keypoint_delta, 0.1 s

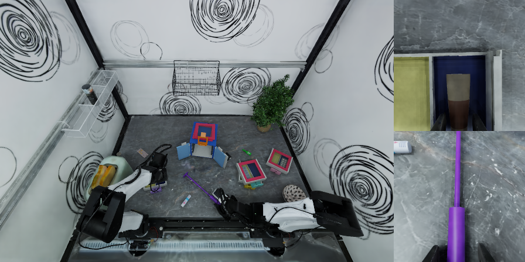R 115 871 242, -53 71 47, 66 -1 75, 39. L -208 864 381, -9 94 32, 97 0 26, 25. Camera 888, 0 77 64, 100 -1 0

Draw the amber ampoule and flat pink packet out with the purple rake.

R497501501493495500500496506 L499483496494503491502502494
